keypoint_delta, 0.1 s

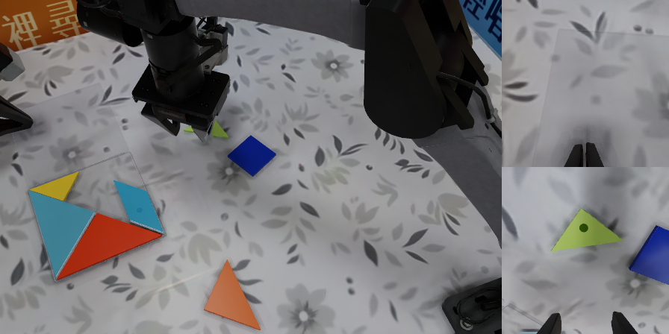R -76 546 412, 4 100 2, 94 -3 -33, 40. L -326 589 458, 64 68 35, 50 -3 -87, 5. Camera 608, 0 84 54, 100 -1 0

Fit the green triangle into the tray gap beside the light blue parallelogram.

R497499501498498503489502506 L500500500502500496498500504
